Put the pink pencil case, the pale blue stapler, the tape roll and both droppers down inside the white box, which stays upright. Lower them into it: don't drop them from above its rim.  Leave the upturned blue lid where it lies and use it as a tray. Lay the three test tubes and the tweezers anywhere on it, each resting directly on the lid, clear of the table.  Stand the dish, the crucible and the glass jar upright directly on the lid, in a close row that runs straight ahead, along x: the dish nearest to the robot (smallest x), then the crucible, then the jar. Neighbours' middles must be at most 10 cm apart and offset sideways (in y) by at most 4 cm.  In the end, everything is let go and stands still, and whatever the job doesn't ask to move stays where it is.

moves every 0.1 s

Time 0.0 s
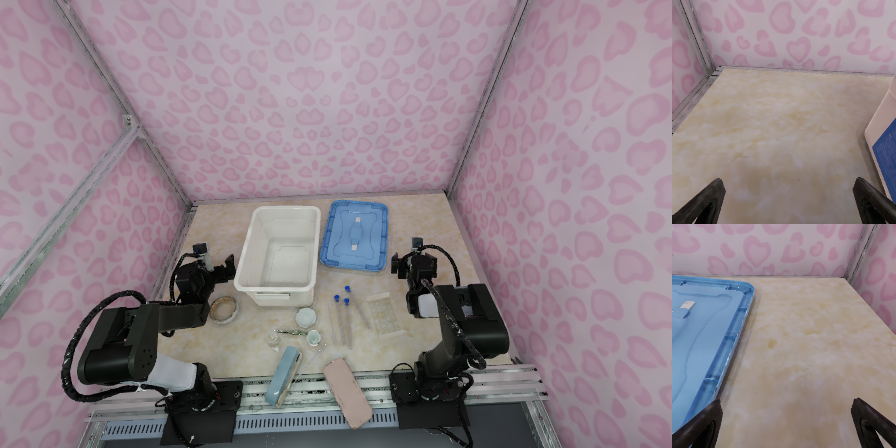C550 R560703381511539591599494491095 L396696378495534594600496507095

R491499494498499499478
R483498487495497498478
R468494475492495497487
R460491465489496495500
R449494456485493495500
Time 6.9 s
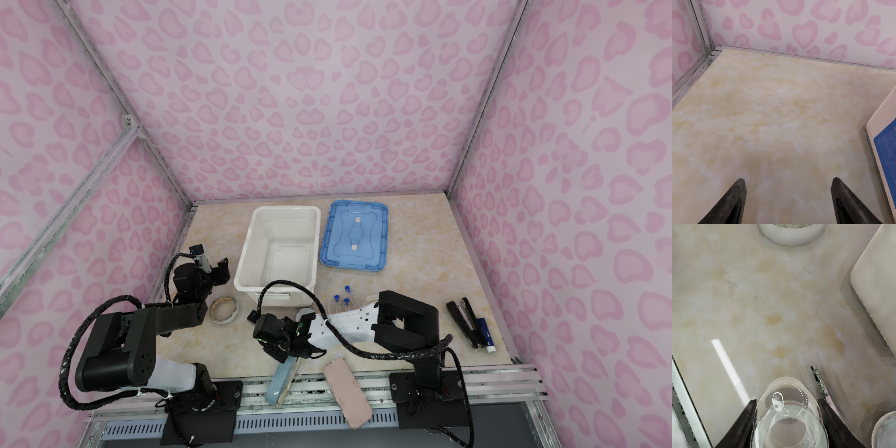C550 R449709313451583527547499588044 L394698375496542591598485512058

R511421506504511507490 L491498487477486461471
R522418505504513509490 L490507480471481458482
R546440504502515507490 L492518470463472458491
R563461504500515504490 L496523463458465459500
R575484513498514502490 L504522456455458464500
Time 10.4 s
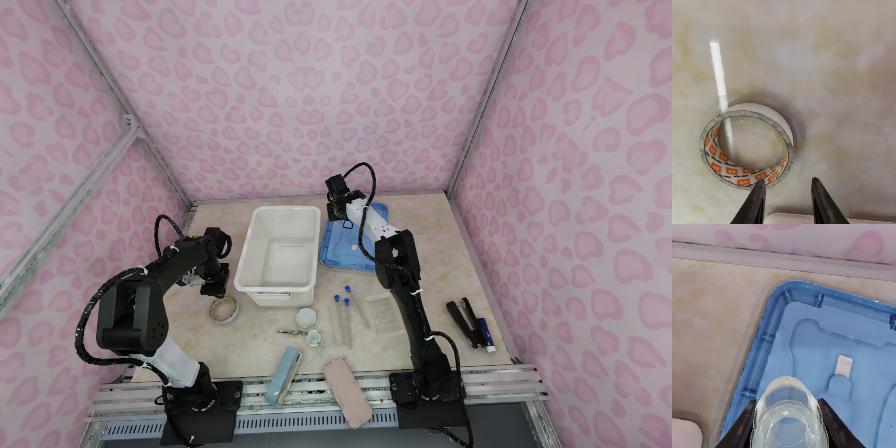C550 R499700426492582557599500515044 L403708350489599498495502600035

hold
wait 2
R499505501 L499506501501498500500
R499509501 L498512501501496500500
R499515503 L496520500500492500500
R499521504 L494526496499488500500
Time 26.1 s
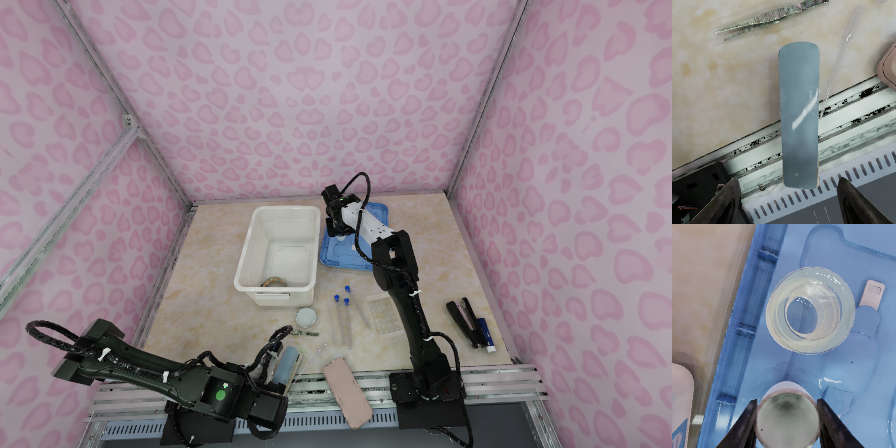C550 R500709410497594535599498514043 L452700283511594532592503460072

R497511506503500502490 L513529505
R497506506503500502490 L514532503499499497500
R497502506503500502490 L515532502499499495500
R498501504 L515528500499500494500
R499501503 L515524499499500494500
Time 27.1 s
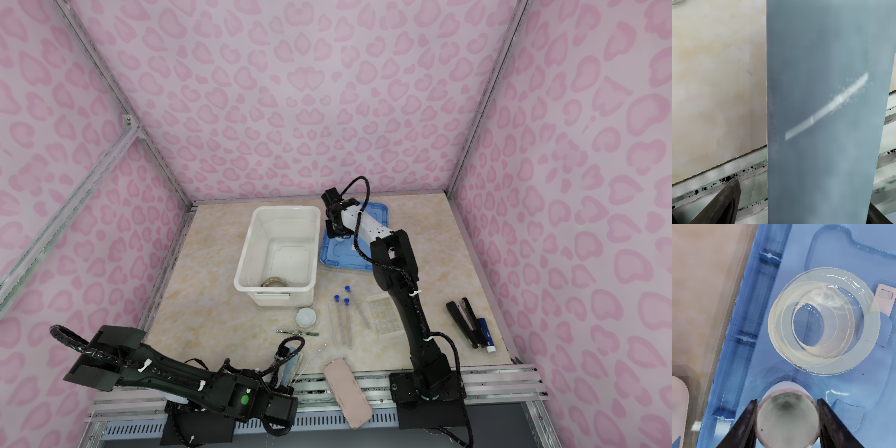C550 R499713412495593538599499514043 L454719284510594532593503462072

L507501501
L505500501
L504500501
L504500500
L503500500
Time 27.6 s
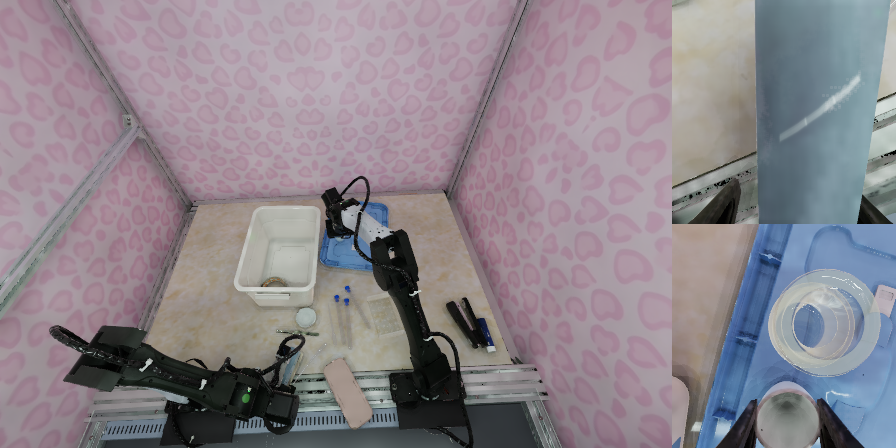C550 R499713412495592538599499514043 L455719285512594532593501462072

hold
hold
hold
hold
R500500499500500500514 L500500499500500500460
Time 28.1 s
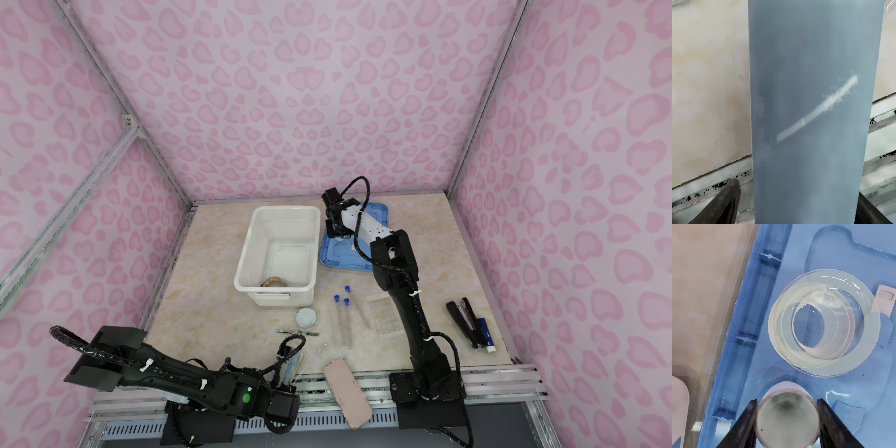C550 R499713412495592538599500514043 L456719285512594532593501462072

R500500499500500500514 L500500499500500500460
R501499499500500500511 L500500499500500500476
R499494503 L499500499500500500491
R499493503 L499500500500500500491
R499494503 L499500500500500500491
R499482502 L499488500
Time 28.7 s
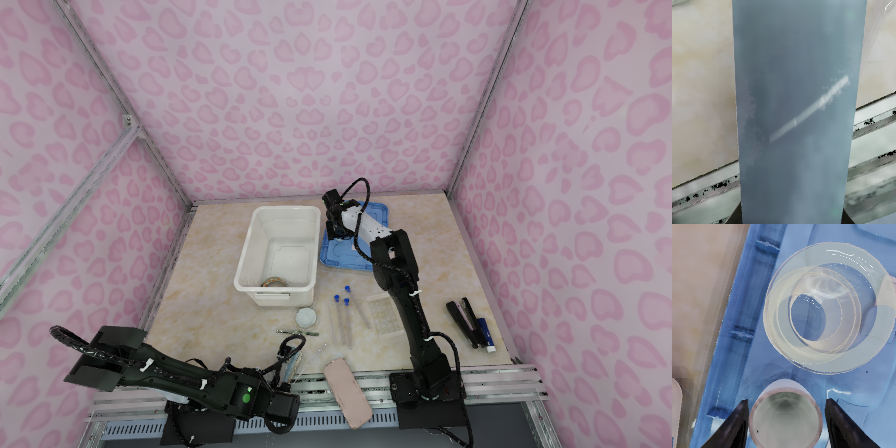C550 R499714411495593536599500514056 L456719285512594532593501462039

R499472500 L499476500
R500456496 L500451504503499499490
R500446491501499501500 L504428508505499497490
R503445477500497500478 L502412516510498496490
R505447465500496500478 L494407525516497497490
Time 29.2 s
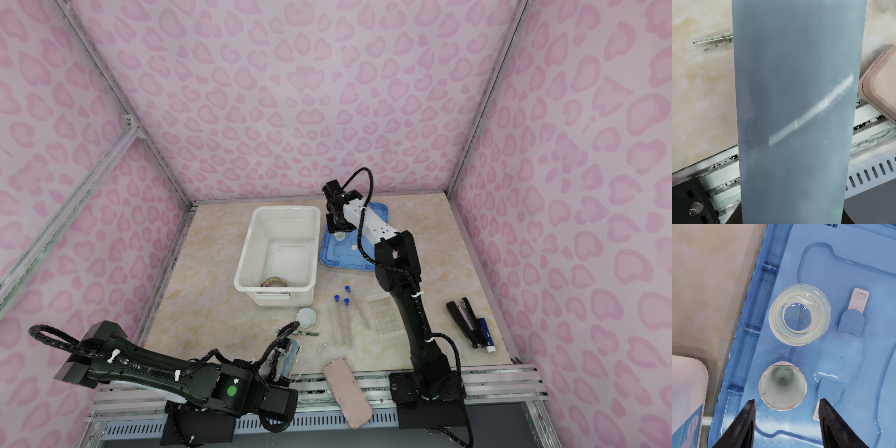C550 R500701409495593537599500514041 L459698285516593533593497462039

R508467447498493499481 L485411534519498501490
R509487434496491498493 L480415540519499503490
R505508426495488498500 L480428550514500505490
R502516427496487499500 L482439558509501505490
R501518428498487500500 L486456564503501504490
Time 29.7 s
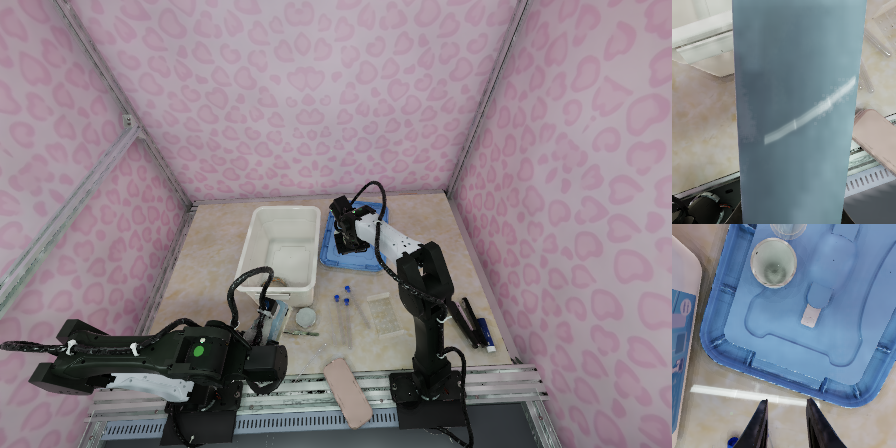C550 R508699380495596528598498522028 L455670301512589545595503469039

R501518430500487501500 L492467562498502502490
R501518431500487502500 L499476565495502500490
R501519432500487502500 L507479568494502497490
R501518440500488501500 L512485577494500495490
R501517446500490501500 L514487584495498494490
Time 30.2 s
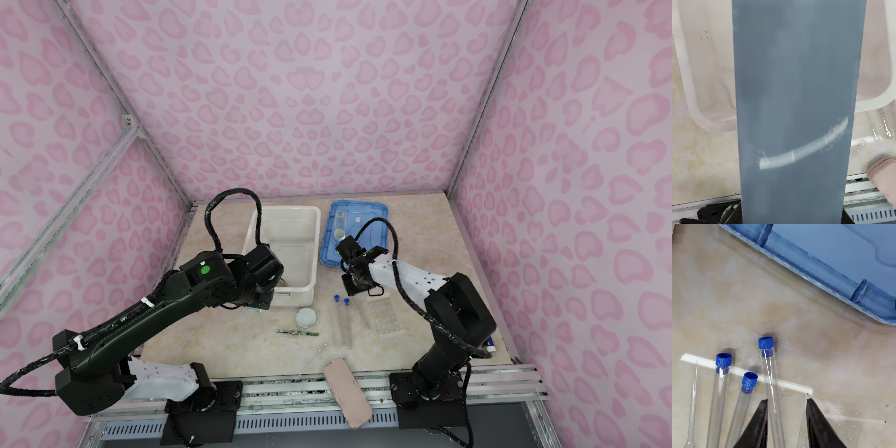C550 R512707350492597524593499536028 L449665331501594535598505483039

R500513461500492501500 L513493588497497494490
R500511470500493501500 L512496589499496494490
R498507484500496501500 L510498579500496494490
R497505491 L508497572502496495490
R497503496 L507494554503497495490
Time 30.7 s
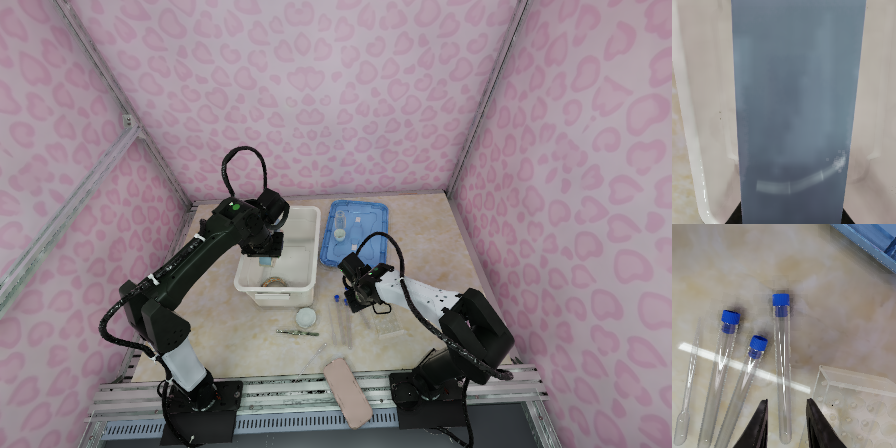C550 R513709341489597524591500541028 L449669363498597526600503495039

R497503496 L505492540503498496490
R498504496 L503490522503499497490
R498504495 L503488511504500497490
R499503496 L503488505504501497490
R499502497 L503487505505501497490
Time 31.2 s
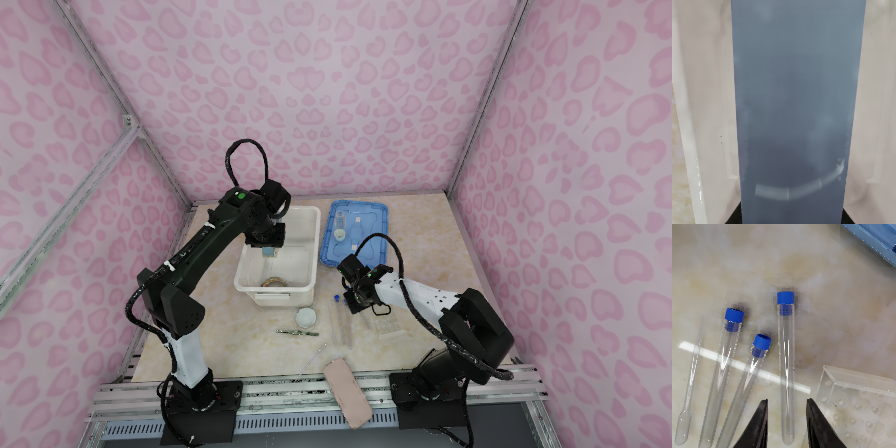C550 R513710340489597523591500542028 L449670369497597524600504497039

R500501499 L504487506505501497490
L504487507505501496490
L504487506505501497490
L503490505504500497490
L502493504503500498490
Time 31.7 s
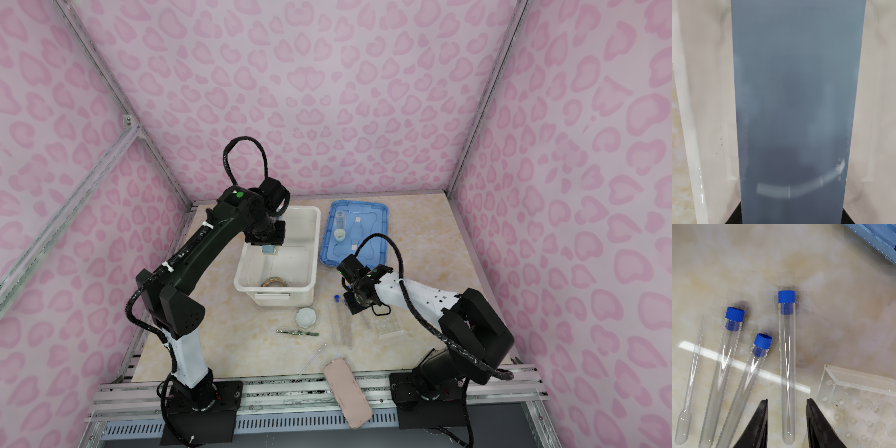C550 R513710340489597523591500542028 L450668370499596526600502496039

L501495503503500498490
L501496502
L500496502
L499497500
L498497499
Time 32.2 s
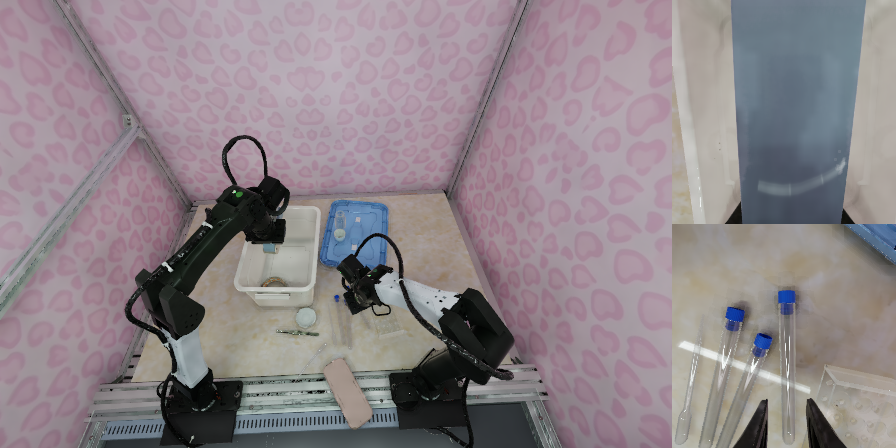C550 R513710340489597523591500542028 L450668372501596529600501496039

L499498498
L499500498
L500502498
L500504499
L500504499
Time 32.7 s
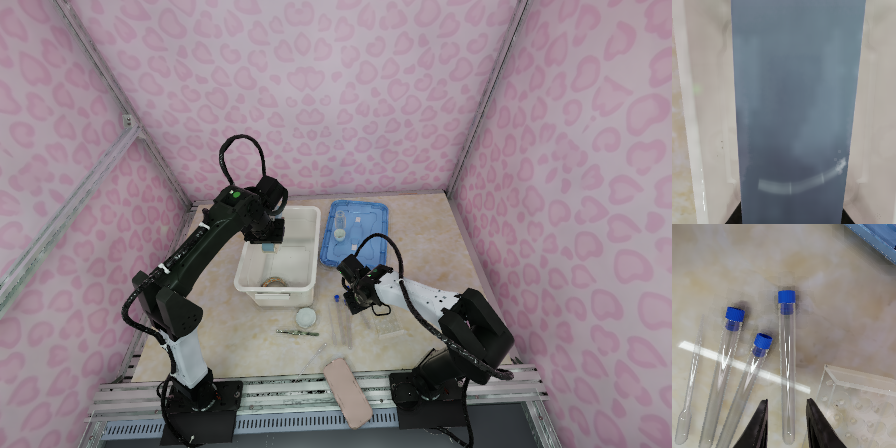C550 R513710340489597523591500542028 L450667371501596529600500496039

L500503500
hold
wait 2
R500501502500500499494 L498510503500500502490
R499501504500500499494 L495520507500500504490
R498505507 L488536514502500508490
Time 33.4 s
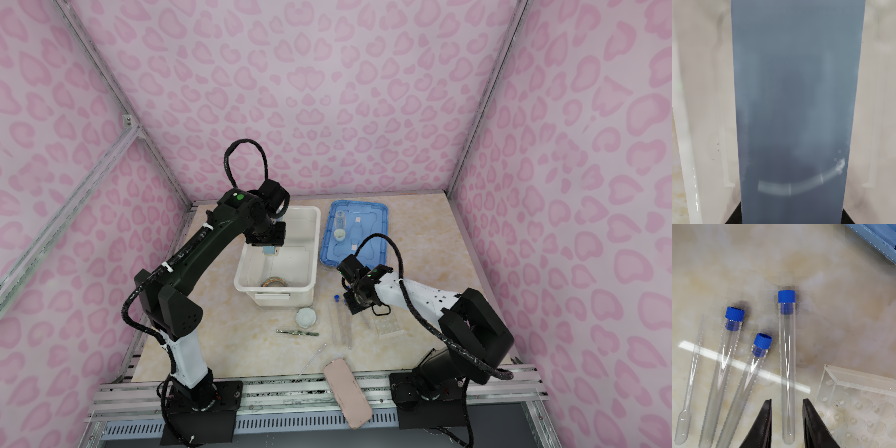C550 R513710340489597523591500542023 L449672371499596527600502495039

R496510511 L483545522505500511490
R495514514 L480554529506500512490
R494515515 L481557534508500511490
R496515513 L486559536508499509490
R497515510 L490565534507499508490
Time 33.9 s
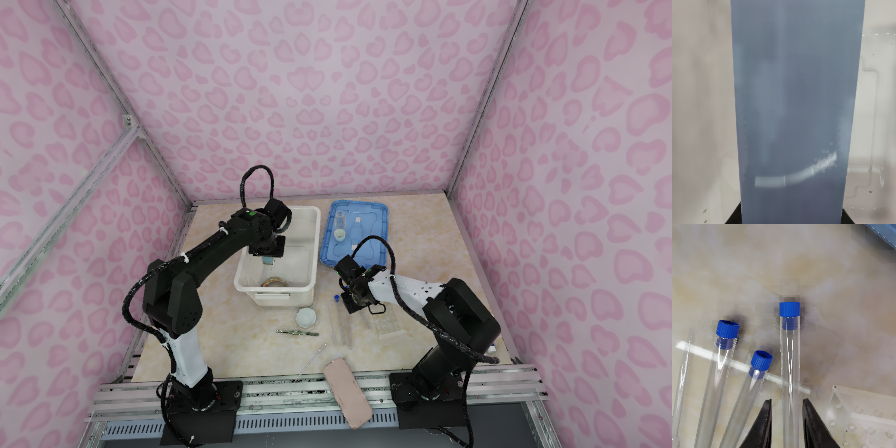C550 R511715342490597522591500542023 L443691376489595529599513495039

R499514506 L495564530505500506490
R500512505 L498559525504500504490
R500507505 L500544522504499502490
R500505505 L500534519504499501490
R501503504 L498523513503499502490
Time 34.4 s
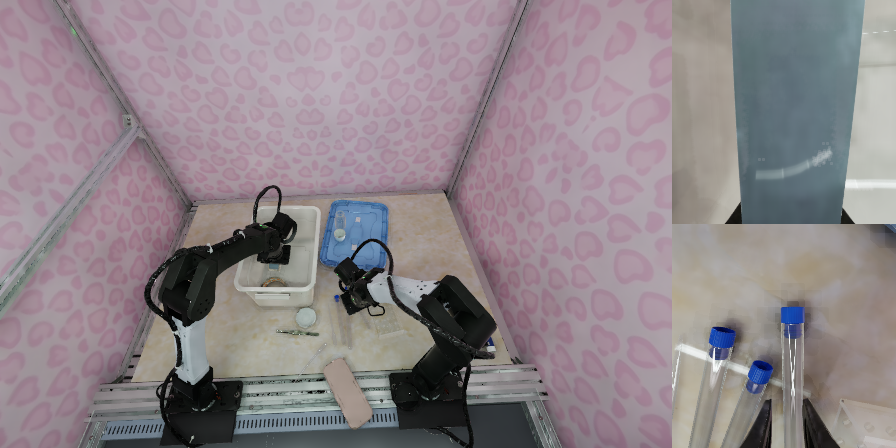C550 R511719343489597523591500542023 L442712383486594531599516495039

R502503503 L497518509502499502490
R502503502 L496514505500499503490
R502503502 L495513503500499503490
R502503502 L494513501499499504490
R501502501 L494512501499499504490
